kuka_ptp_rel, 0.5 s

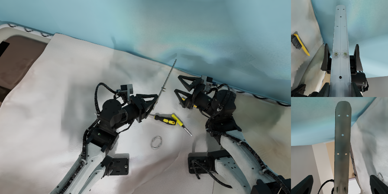R joints 8 57 20 28 -37 95, 296 -83 217, 69 71 -13, -22 3 -97, 84. L joints -26 46 23 11 32 -93, 229 18 236, 51 -84 -18, 24 -6 97, 31. Camera -7 53 867, 36 0 -93, -2 -100 -1

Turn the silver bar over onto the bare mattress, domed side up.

R: PTP_REL {A1 7.30, A2 6.22, A3 2.72, A4 4.02, A5 6.86, A6 1.63}
R: GRIP(85.0)
L: PTP_REL {A1 0.12, A2 0.00, A3 -0.08, A4 0.08, A5 0.12, A6 0.03}
L: GRIP(0.0)
